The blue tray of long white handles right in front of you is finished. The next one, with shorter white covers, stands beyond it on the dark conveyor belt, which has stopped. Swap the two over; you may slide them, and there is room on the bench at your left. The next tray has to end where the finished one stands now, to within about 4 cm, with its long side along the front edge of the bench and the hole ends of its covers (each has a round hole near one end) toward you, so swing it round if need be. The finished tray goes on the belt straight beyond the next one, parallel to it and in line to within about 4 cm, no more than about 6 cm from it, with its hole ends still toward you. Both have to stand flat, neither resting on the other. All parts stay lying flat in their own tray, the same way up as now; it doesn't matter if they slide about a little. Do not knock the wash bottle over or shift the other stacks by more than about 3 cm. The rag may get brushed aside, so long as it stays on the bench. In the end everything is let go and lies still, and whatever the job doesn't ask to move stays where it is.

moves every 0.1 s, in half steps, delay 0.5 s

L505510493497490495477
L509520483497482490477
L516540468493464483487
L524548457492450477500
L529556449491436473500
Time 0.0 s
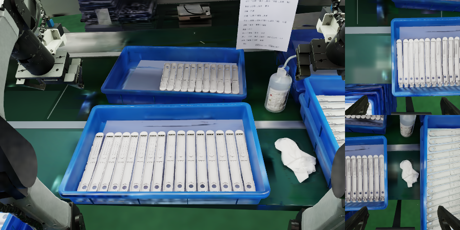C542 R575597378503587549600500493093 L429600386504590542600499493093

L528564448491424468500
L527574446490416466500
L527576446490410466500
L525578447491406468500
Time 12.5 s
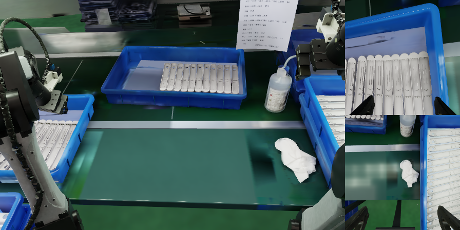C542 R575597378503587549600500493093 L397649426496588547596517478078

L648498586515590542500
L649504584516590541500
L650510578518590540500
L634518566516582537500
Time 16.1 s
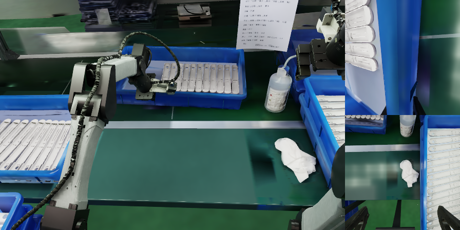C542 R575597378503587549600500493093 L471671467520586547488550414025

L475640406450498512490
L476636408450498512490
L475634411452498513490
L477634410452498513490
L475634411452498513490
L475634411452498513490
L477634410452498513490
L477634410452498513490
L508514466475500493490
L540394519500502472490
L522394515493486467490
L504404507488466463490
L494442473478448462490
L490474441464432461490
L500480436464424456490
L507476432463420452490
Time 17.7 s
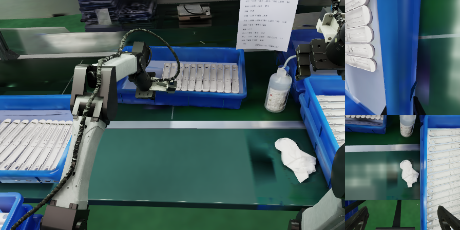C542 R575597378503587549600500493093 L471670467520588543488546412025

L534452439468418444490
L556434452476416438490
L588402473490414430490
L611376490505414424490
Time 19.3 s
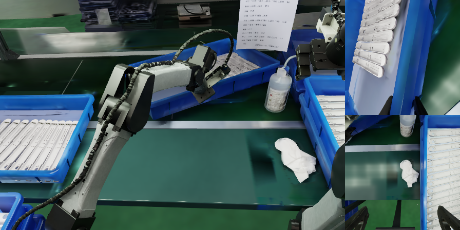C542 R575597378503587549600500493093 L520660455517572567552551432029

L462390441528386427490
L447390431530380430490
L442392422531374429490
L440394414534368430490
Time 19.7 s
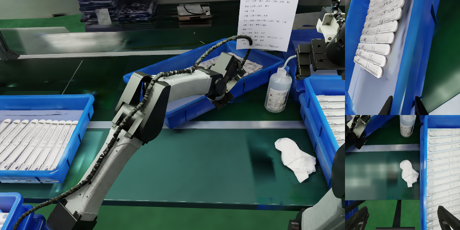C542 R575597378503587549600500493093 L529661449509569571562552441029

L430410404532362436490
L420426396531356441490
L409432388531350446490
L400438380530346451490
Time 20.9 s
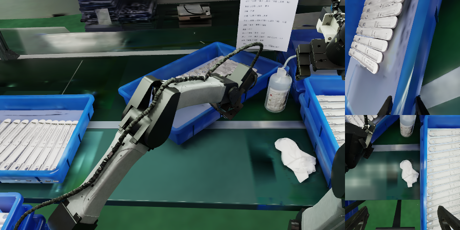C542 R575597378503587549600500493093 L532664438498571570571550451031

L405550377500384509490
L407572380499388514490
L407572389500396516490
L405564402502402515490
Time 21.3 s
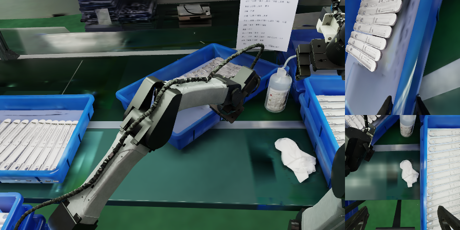C542 R575597378503587549600500493093 L531665434495573568574548454032

L405546418505410513490
L407518438512418509490
L409516448511424507490
L410516459512432505490
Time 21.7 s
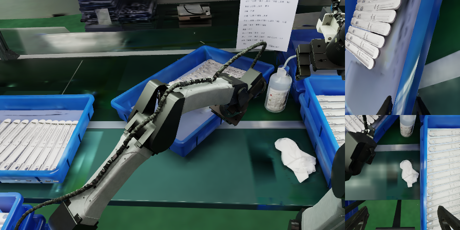C542 R575597378503587549600500493093 L531666429487576564579546460033

L413516469509440504490
L415516472508442502490
L417516476507444501490
L418516477507446501490
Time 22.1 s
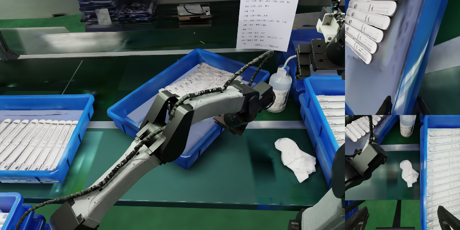C542 R575597378503587549600500493093 L531671423476576561582549470034

L419516479507446501490
L419516479507446501490
L446510482501468502540
L474504487496488505540
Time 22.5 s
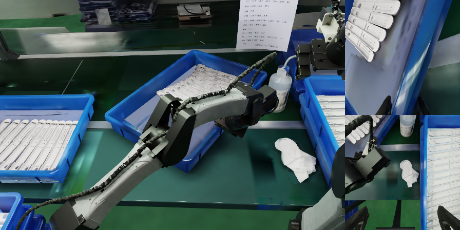C542 R575597378503587549600500493093 L530670421472574561582551475034

L474504487495492507539
L478502490494500510508
L477500488494500513500
L478498485494500513500
L481480471494500513500
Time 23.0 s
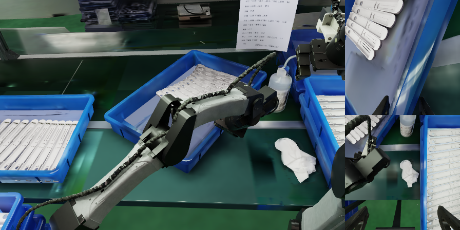C542 R575597378503587549600500493093 L529671421471574560584550479055

L486462460494498513500
L479436438495498512500
L475414420496498509500
L443382424492494509500
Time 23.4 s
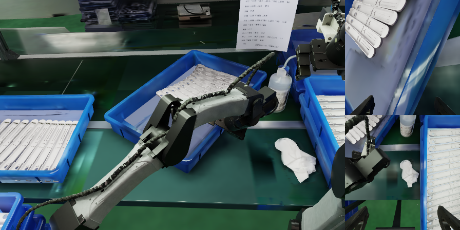C542 R575597378503587549600500493093 L529671420471575560585549481078

L426334446492490502500
R488516511498506501486 L390322484488478491500
R477532524498510501486 L352340506479468487500
R455560546497520502492 L319392529469458481500
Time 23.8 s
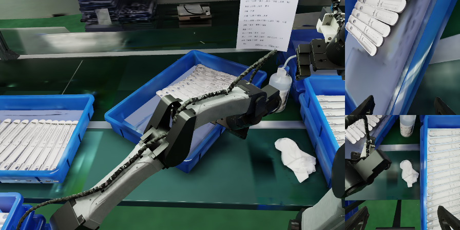C542 R575597378503587549600500493093 L530668417470575559585549480078

R446574563498532501500 L305440537460454479500
R434590583504544500500 L312480538456454472500
R432602596511552499500 L329496535457458465500
R430608604518558499500 L340504531462460457500
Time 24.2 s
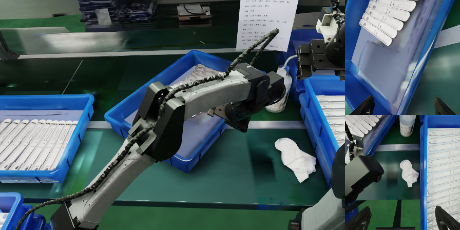C542 R574598378503588548600500493083 L525649410473578556588544481078

R429604607525560500500 L348504528468462452500
R428600608532560500500 L352502527476464449500
R425600607538558502500 L358498530483464445500
R427604606541554504500 L360498529492466445500
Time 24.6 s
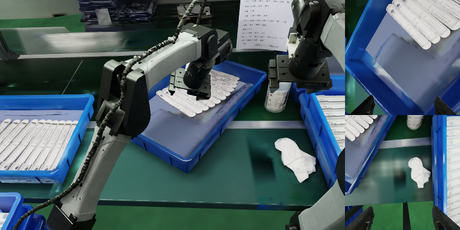C542 R561613385506591542599500486079 L497639424474589538596527501078

R427606603544552505500 L362500528496468445500
R441598598544546505500 L376500517499474450500
R451588592542540506500 L393494515504478454500
R474562577536532507500 L430498503504486466500
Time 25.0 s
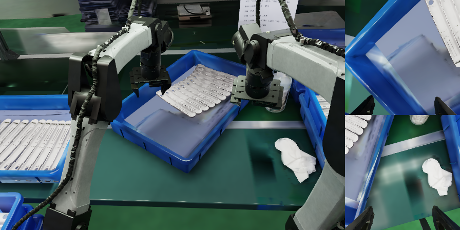C542 R547633397516589542594499466079 L470644434489598519597506524078

R493542564530524504500 L458502494500492472500
R508534555522516502500 L491500484499500482500
R518536552516510500500 L505496481496504489500
R523544549511508499500 L507498475493504492500
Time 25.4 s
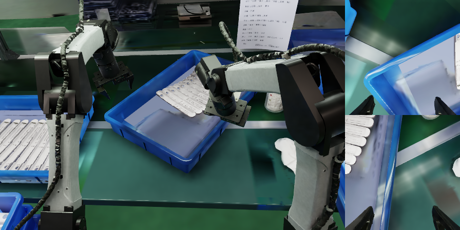C542 R534654410525584549586504449079 L443647443510598520587482545078

R529544548507506496500 L506494474493504495500
R524538542507504496500 L504494475494502497500
R516526537507500496500 L503494473492502498500
R506510531508500498500 L503494473492502498500
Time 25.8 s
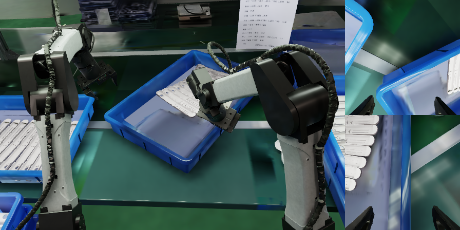C542 R530663418527579555581513443079 L434648446520595525581470550078

R502500524506500499500 L502490478
R501496518 L503488485
R502498515 L500488491
R502500512 L500488496
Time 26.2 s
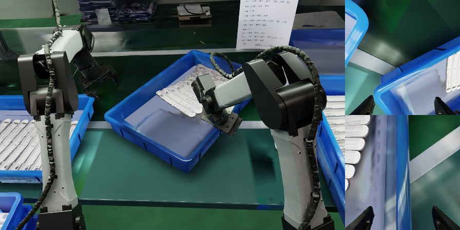C542 R534671423529578555579513440079 L435649446522594525581468549078

R504502511 L499492498
R505500509
R503500505
L499504503
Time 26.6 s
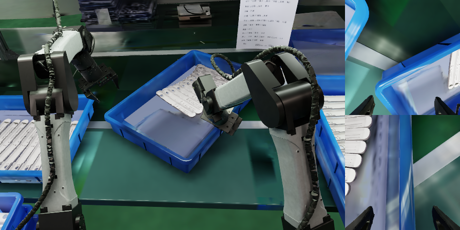C542 R534672425528577557579515441079 L436649443523595521581469550078

L499504503
L499504503
L499504503
hold
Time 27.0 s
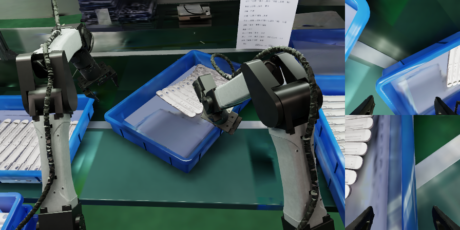C542 R534672426528577557579515441079 L436647443523595522581469549078

hold
hold
hold
hold
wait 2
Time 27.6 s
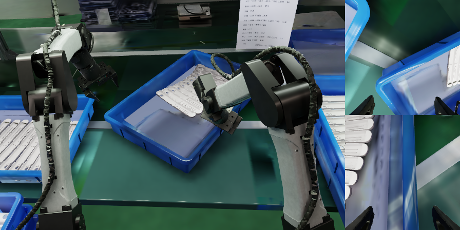C542 R535672427529577557579515441079 L436647443523595522581469549078

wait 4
R508502493500500500460
R515504489500500500460
R514504488500500500460
R507500492501498502460
R502494496501498502469
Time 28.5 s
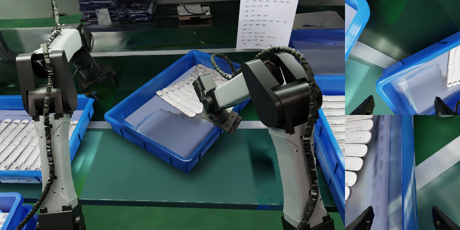C542 R535672427529577557579514441079 L436647443523595522581469549078

R497492499502498503475
R497492499502498503475
R497492499502498503475
R488440523514498501490
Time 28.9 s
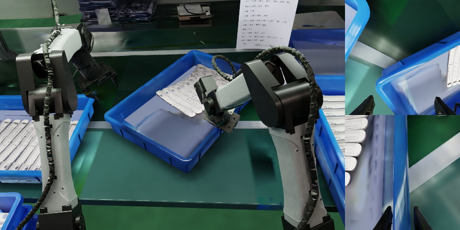C542 R537673425531577556579513440028 L436647443523595522581469549078

R479386544524500498490
R466374542521486497490
R460362539519472496490
R464390525513460495490
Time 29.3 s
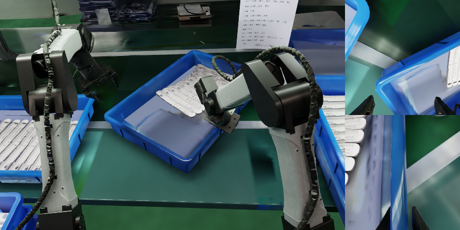C542 R537673425531577556579512440026 L436648443523595522581469549078

R466418513507448496490
R475430517509444500490
R474436524512436500490
R469436534514428501490
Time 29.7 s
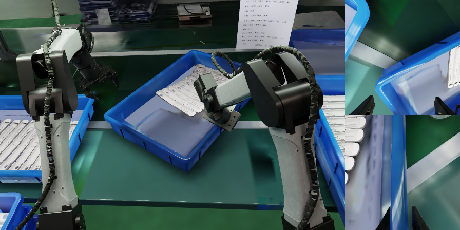C542 R537671425532577555579510440026 L436648443523595522581469549078

R461434541517418502490
R450432546519406501490
R439430551519396501490
R422430565522388502490
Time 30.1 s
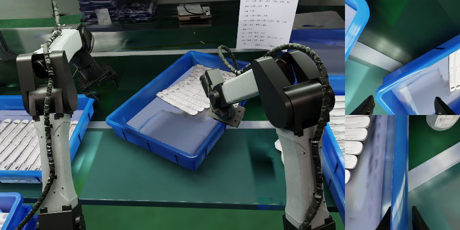C542 R540667425529577556585507448026 L436648443523595522581469549078

R406430574524382502490
R391430576525378504490
R379430578527374508490
R367432573527374510490
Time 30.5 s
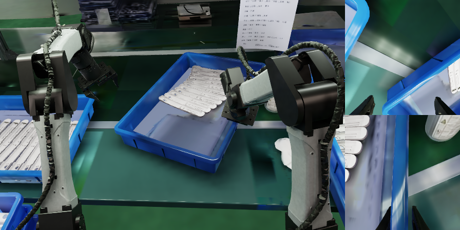C542 R549668427521578559591506459026 L436648443523595522581469549078

R362432565527374512490
R355434557527374515490
R352436547525374516490
R348436540524380518490
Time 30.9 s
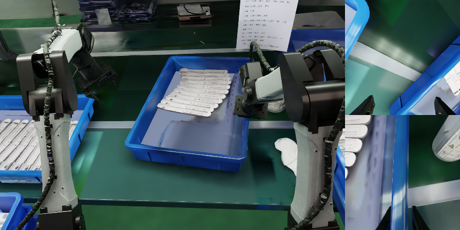C542 R555667432508579561598504482026 L436648443523595522581469549078

R345436530521384520490
R348436520520392523490
R349436510518400524490
R358442498518410527490
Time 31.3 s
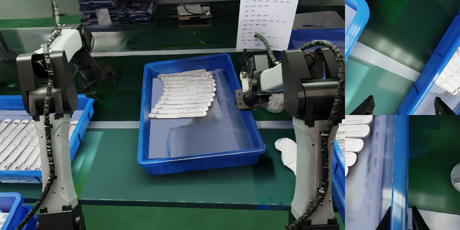C542 R553667442490579561599504512026 L436648443523595522581469549078

R366446491517418530490
R392452499513438532490
R416456511514456533490
R438470512509470532490
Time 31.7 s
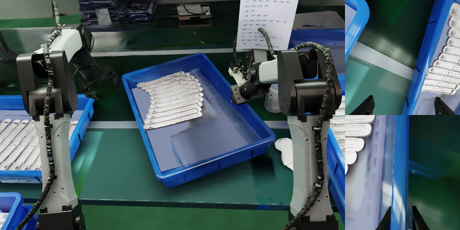C542 R547667449475579556592503538026 L436648443523595522581469549078

R456482516505482529490
R457502501497484527490
R459522489490484524490
R456508488493484520490
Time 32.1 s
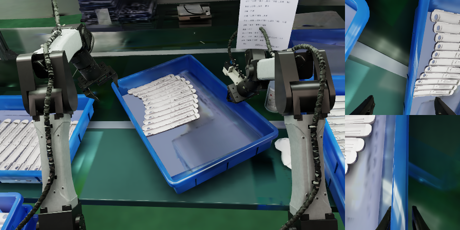C542 R544668452468579553588504548026 L436648443523595522581469549078

R456496491495484519490
R457496490495484519490
R456496491495484519490
R456498491495484519490
